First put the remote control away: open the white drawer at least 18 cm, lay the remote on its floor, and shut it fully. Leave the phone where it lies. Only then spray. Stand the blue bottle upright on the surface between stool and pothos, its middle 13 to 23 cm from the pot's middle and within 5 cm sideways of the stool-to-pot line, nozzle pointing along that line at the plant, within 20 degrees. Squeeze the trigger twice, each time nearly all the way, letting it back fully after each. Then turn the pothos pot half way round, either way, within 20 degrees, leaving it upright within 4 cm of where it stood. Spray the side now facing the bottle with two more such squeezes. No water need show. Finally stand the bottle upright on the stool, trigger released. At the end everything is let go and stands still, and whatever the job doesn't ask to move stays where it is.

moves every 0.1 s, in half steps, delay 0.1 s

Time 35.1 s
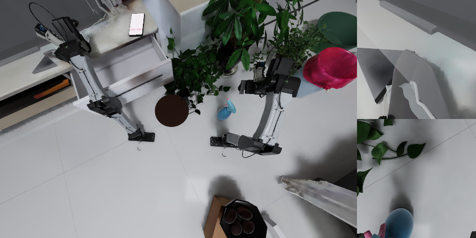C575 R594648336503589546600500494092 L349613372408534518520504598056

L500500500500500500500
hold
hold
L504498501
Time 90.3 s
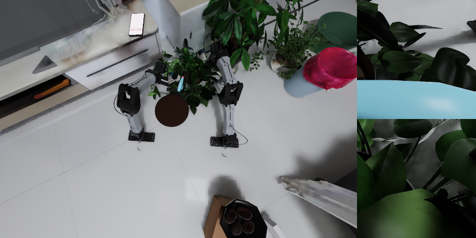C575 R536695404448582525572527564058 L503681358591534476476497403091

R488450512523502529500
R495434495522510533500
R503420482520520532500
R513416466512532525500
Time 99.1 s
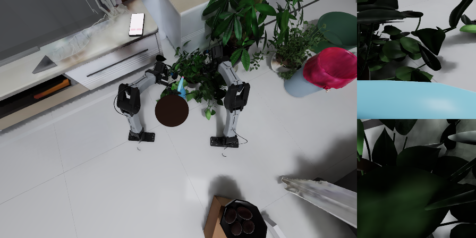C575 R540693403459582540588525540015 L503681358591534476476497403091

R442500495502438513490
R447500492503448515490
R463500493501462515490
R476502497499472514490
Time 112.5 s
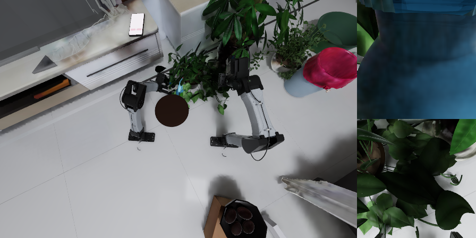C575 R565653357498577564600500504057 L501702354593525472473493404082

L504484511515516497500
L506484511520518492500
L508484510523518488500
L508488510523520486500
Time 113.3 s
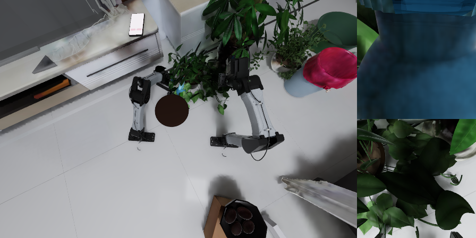C575 R565653357498577564600500504057 L501702356586527457458487410082

L507494503521510486500
L506492499514506490500
L504490499509504494500
L504490499507502495514
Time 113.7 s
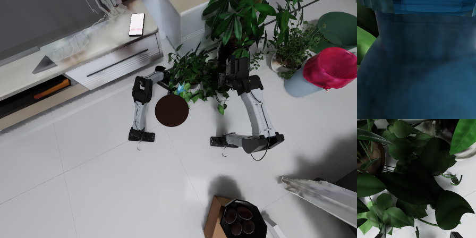C575 R565653356498577564600500504057 L502702356585526454454495411082

L504490499505500495510
L504492499505500497507
L503494496
L499496494
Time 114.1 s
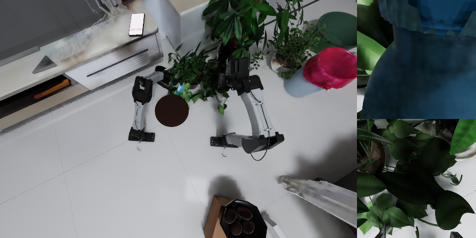C575 R565653356498577564600500504057 L502702357586525455454497411091

L500494492
L499496494
L499496494
L499496494
L501496494
L501496494
L499496494
L500494492
L499496494
L499496494
L499496494
L501496494
L501496494
L500496492
L501470496503500505500
L502442498505496507500
L504418501506494509500
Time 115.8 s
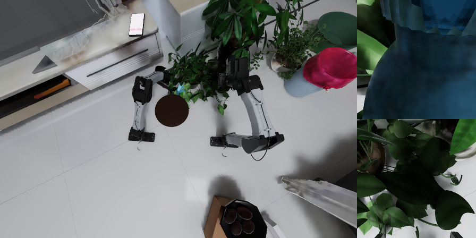C575 R565653356498577564600500504057 L502701357586525455454497411091

L503396496506492511500
L502404492502490513500
L498422489500490512500
L494450487493492513500
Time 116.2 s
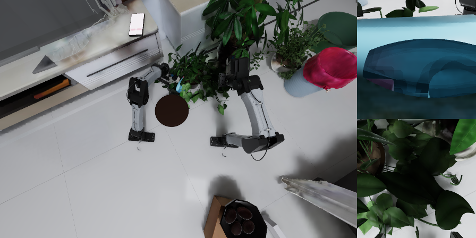C575 R565653356498577564600500504057 L504686359587529461458502409091

L494468487493492513500
L494484489496496511500
L494490487498498510500
L496490489501498506500
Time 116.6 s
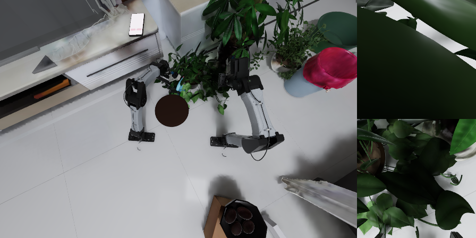C575 R565653356498577564600500504057 L504682359587531463461499408091

L496488489
L496488487
L494488487
L494486487
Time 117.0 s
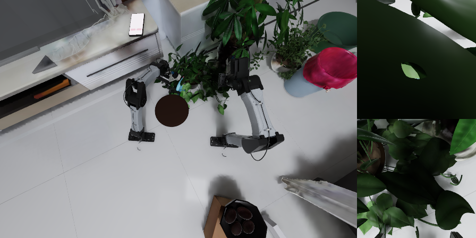C575 R565653356498577564600500504057 L504683359587532463462497408091

L496486487
L496486487
L496486487
L496486487
L496486487
L498488489
L499492494
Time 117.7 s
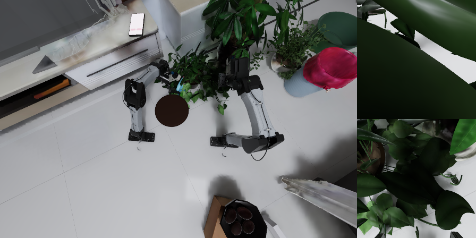C575 R565653356498577564600500504057 L503681358587533463462498408091

hold
hold
hold
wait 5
L498500500500500500460
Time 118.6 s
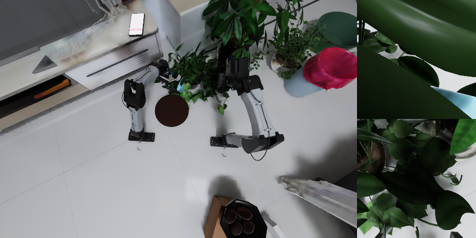C575 R565653356498577564600500504057 L503681358587533463462498408091

L498500500500500500460
L500500500500500500460
L500502500500500500460
L500502500500502500460
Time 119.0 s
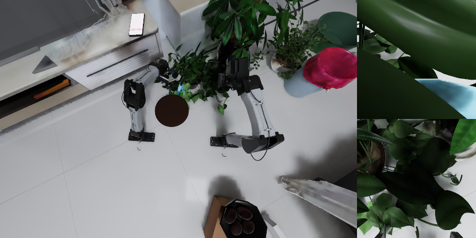C575 R565653356498577564600500504057 L503680358587533463462497407043

L500502500500502500460
L500502502502502498460
L499502504502500498460
L501502504
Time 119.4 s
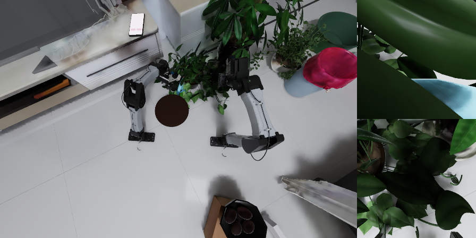C575 R565653356498577564600500504057 L503680357587533463462497408043

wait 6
L500502502500500500540
L500502502500500500540
L500502502500500500540
L500502500500500500512
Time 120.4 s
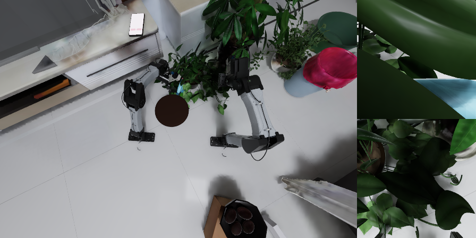C575 R565653356498577564600500504057 L503681358587533463462498408079

L500502500500500500506
hold
hold
hold
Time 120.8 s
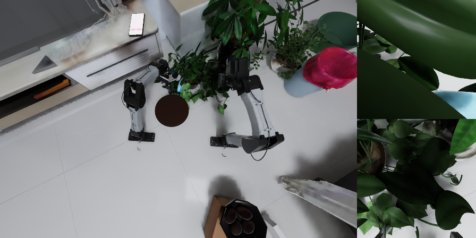C575 R565653356498577564600500504057 L503681358587533464462498408091

hold
L498530498497500495500
L501558496496500491500
L499570494492502488500
L498570491488502489500
L497572493488500488500
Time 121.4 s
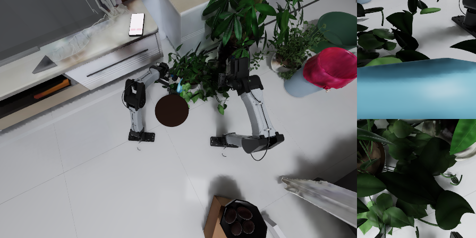C575 R565653356498577564600500504057 L503687357588530463462500408091

L498572491490500490500
L497552493489500494500
L496538497490500498500
L496528499492500500494
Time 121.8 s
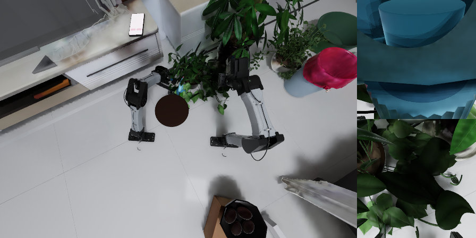C575 R565653356498577564600500504057 L504693355589524462461500408091

L496524501494500501494
L498526502494500501488
L498526502494500501488
L497526504494500501488
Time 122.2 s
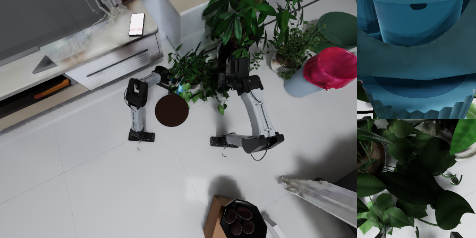C575 R565653356498577564600500504057 L504694355590523462461501408079

L498526502494500501488
L497526504493500503488
L497526504493498503494
L497526504493498503494
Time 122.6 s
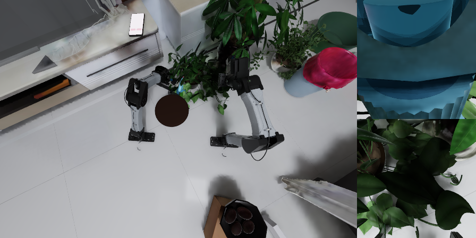C575 R565653356498577564600500504057 L504694355590523462461501408074

L498492508491492502494
L499456514491488502504
L501422516491484504500
L501388518491482502500
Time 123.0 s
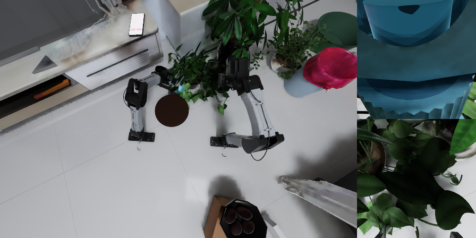C575 R565653356498577564600500504057 L504693356591523465464502407074

L501354515489484496500
L502340509487488493500
L502340509489492492500
L504336513494494491500
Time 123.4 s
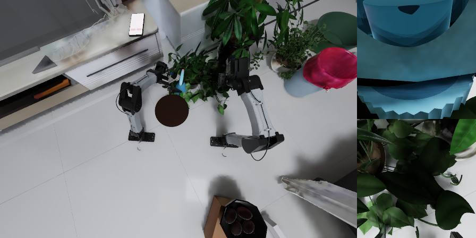C575 R565653356498577564600500504057 L504678359593525472472497404074

L502330509500494488500
L500324500505494487500
L493332484505492487500
L489340473504490489500
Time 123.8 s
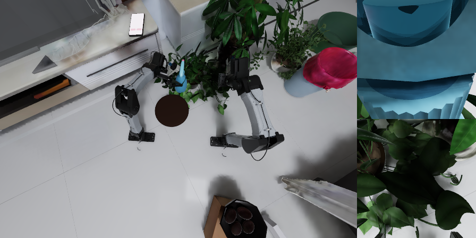C575 R565653356498577564600500504057 L505660360594524476477495403074

L485352462504490491500
L482362456500488492500
L488400467501492494500
L492438480499496496500
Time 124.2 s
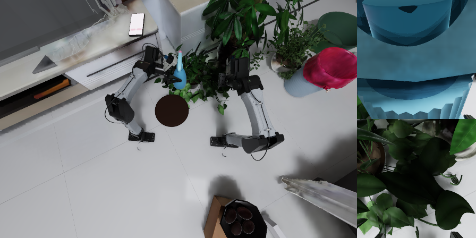C575 R565653356498577564600500504057 L503641356596522483483498401074

L496468491
L499480496
L499478496
L499478496
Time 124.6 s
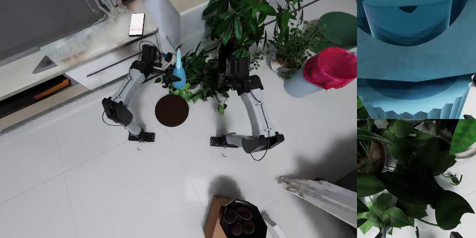C575 R565653356498577564600500504057 L502638355596522485485497401074

L499478494
L499478494
L499478494
L499476494
L499478494
L499478494
L499478494
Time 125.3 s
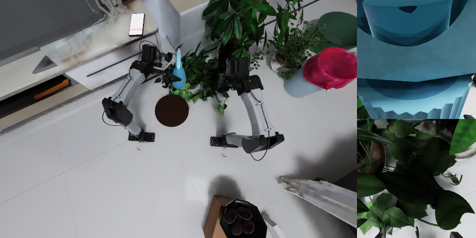C575 R565653356498577564600500504057 L502638355596522485485496401074

L490484468503494496500
L479492441502488498500
L474492432498486500500
L476486426500484500500
L473492428500480500500
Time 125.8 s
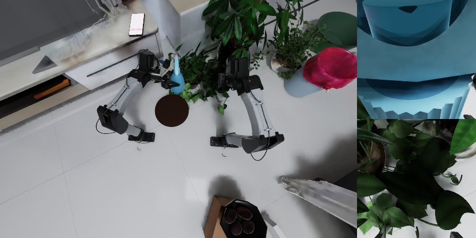C575 R565653356498577564600500504057 L499640347597522490491498400074

L477502439498480502500
L476502443498478502500
L474506442500476502500
L477508451500478502500
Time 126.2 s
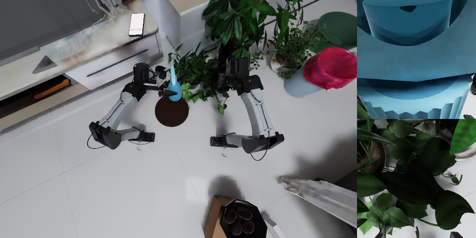C575 R565653356498577564600500504057 L495642334597522499499498400074

L477508451502478502500
L477516453502478502500
L478528457502482500500
L482530468502486500500
